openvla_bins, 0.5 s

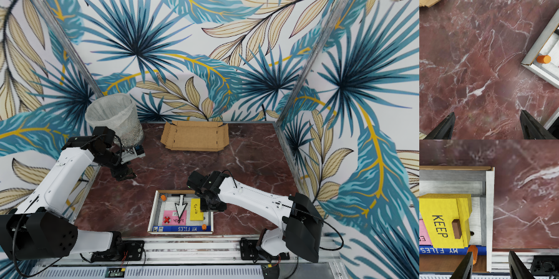R 13 293 662, -1 62 78, 100 1 1, 41. L -350 134 685, 23 47 85, 53 67 -52, 74. Camera 798, 1 -62 -78

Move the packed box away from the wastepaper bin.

128 128 129 128 128 128 109 128 128 128 127 128 129 201
